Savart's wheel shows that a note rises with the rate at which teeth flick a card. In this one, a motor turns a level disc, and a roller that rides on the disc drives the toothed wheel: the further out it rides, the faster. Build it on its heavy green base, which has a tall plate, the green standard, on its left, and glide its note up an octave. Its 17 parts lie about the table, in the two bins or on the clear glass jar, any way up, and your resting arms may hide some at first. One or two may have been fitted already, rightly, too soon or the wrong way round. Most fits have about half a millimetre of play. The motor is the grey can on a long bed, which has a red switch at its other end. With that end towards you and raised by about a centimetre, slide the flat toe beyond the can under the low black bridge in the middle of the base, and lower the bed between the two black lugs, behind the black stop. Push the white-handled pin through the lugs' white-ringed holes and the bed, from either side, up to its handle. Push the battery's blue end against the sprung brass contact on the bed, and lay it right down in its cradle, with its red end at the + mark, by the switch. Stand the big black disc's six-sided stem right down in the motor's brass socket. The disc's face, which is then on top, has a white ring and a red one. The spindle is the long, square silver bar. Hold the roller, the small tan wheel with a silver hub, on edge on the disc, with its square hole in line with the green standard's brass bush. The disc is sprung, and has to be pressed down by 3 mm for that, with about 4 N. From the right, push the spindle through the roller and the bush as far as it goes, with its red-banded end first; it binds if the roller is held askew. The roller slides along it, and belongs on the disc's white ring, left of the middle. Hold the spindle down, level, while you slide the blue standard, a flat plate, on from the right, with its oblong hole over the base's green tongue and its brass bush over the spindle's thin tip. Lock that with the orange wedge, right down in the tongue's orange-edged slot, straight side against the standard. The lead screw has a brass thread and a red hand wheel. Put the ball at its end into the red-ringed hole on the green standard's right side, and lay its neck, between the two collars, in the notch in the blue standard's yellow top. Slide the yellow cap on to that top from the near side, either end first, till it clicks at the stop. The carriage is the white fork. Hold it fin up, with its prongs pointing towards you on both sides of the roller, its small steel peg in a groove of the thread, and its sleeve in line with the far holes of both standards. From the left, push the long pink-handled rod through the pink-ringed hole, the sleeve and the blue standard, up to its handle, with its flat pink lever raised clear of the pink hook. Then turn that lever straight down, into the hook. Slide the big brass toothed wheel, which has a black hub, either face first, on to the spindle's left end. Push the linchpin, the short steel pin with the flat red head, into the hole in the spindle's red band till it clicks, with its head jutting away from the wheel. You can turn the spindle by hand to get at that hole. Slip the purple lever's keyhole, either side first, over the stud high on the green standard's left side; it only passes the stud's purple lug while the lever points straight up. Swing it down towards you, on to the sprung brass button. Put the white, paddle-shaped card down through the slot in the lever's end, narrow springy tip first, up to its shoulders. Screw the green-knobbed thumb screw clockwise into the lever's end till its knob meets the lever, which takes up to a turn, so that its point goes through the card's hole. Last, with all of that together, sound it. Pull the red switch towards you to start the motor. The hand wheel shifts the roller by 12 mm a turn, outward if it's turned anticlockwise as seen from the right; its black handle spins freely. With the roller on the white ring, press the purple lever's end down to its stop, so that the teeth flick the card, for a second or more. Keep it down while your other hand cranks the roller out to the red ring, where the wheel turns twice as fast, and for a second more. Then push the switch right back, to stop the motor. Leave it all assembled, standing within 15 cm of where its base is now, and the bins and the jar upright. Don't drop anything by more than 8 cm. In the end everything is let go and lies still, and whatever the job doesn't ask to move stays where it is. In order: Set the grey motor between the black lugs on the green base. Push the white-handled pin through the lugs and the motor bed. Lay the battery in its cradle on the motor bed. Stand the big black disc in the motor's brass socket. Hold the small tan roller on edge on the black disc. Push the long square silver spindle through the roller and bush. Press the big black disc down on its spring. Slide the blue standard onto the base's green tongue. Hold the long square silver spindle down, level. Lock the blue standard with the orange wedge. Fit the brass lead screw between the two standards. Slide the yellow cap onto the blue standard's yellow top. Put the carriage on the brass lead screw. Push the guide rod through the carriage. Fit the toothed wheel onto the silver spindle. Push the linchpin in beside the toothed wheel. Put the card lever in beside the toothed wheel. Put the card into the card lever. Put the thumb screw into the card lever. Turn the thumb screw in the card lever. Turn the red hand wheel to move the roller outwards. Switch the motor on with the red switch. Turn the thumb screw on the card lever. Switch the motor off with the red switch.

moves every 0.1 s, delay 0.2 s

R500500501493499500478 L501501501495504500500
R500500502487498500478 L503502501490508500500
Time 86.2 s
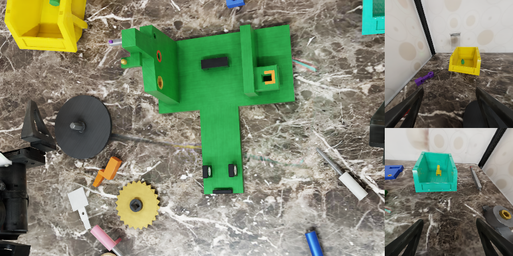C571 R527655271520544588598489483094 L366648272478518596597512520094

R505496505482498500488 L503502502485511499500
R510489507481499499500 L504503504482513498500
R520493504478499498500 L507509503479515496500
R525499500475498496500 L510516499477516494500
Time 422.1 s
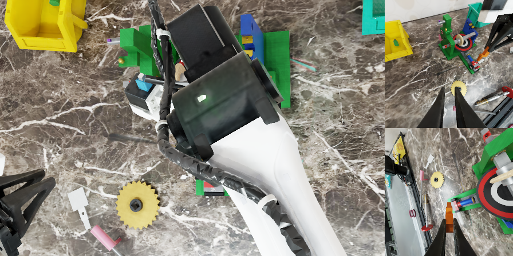C571 R454636252449584481537542583014 L404627246543572555585490448018

R542508516514487491490 L490498513494502492500
R545509518515485490490 L496499509492503488500
R538507514512488491490 L500499505493504489500
R540506517512487490490 L503500500496504492500
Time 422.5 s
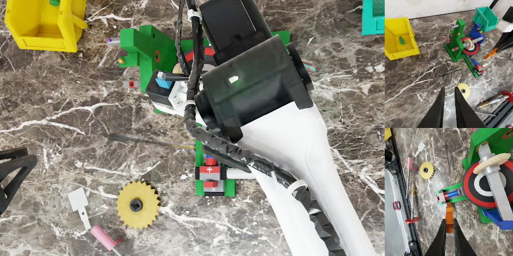C571 R463639256455588487529529591014 L397626253543573553586483453018

R542506520513486489490 L508500494498506495500
R536504517510488490490 L508499493500506496500
R535503525512488489490 L507499494500505497500
R533504531512487488490 L506499495500505497500
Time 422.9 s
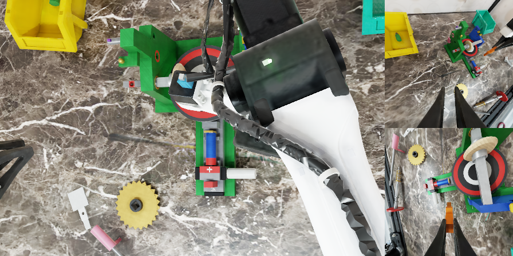C571 R473640261462592492520516597014 L396627255547573550586476455018

R528507526509489489490 L505499495500503498500
R519510527507490490490 L503500496
R510510523505492492490 L501500498
R503508524505493493490
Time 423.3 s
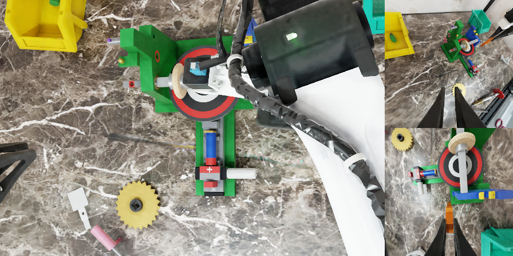C571 R479638269467594502510502599014 L398626254550572548584474452018

R503508520504494494490
R503512512501496494490
R503515504499498494490
R502518500498499494490 L499502499
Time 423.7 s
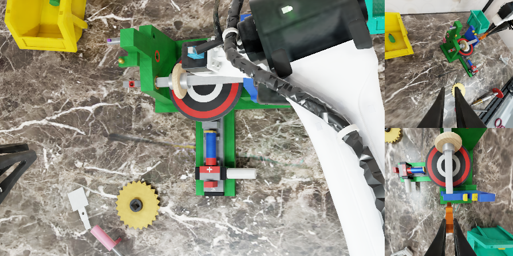C571 R479638277469595507504494600014 L398626254551572548583473451018

R502516499498499494490 L500503499
R502517500498499495490 L500503499
R503520500498500495490 L499502500
R502522500498501495490
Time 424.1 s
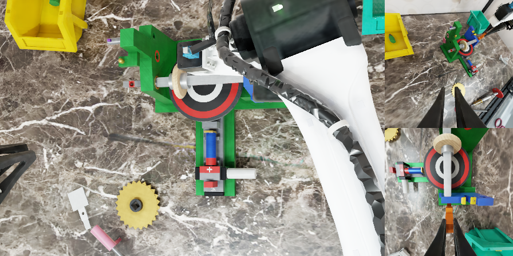C571 R477639277469595507502493600014 L398626254551571548583473451018

R502523500497501495490
R502518500498501495490
R504515501498501495490
R506515501498501495490
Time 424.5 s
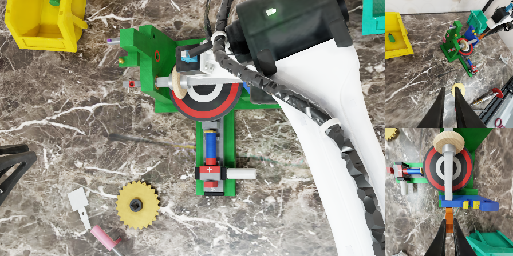C571 R476641277470595507501493600014 L398626254551572548583473451018

R506515500497501495490
R506515500497501495490
R507515500497501495490
R506512500498501496490
R505507499499501497490
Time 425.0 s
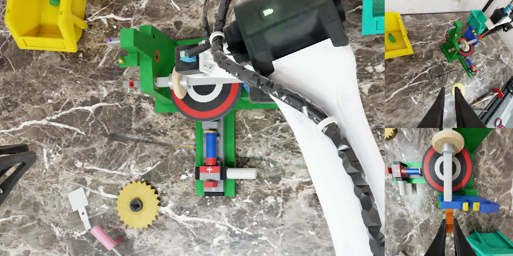C571 R476643278471596506501494600014 L398626254551572548583473451018

R503503499
hold
hold
hold
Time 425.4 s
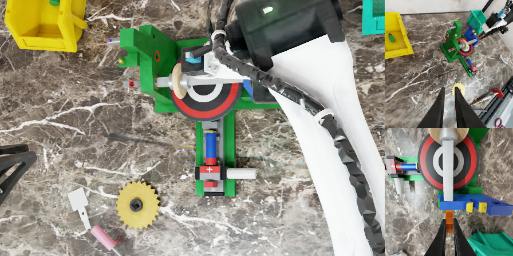C571 R477646277474596505502495600014 L398626254551572548583473451018

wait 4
R498499499
R496499499
R495500499
R494501499
R496501499
R498501500
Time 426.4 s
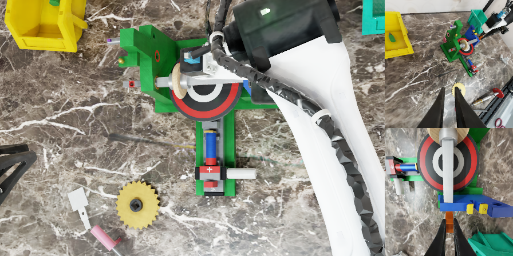C571 R476646277474596505502495600014 L398626254551572548583474451018

hold
hold
hold
hold
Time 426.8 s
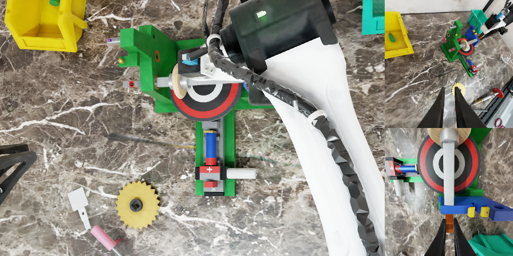C571 R476646277474596505502495600014 L398626254551572548583474451018

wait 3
R499500500
R499502501
R499503500
R499505500
R499506499
R499506499500501501490
R499507499
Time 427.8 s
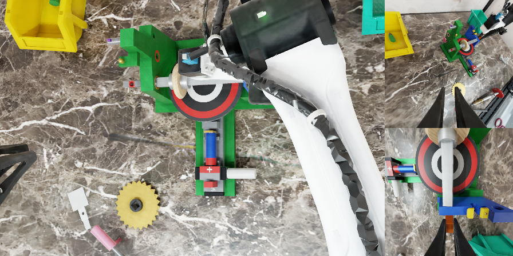C571 R475647277474596506502495600014 L398626254551572548583474451018

R499509498
R499510498
R499511498
R499511498
